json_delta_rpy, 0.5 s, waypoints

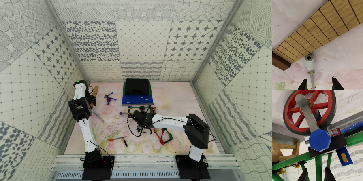R 302 -18 105, 72 -11 -69, 40 87 28, 25. L 407 442 55, -21 -13 -97, 78 -62 -8, 35. Camera -99 53 877, 64 0 -77, -1 -100 -1

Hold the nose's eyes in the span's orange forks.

{"left": {"position": {"x": -12.5, "y": 4.7, "z": 1.2}, "rotation": {"roll": 0.8, "pitch": 3.0, "yaw": -0.4}}}
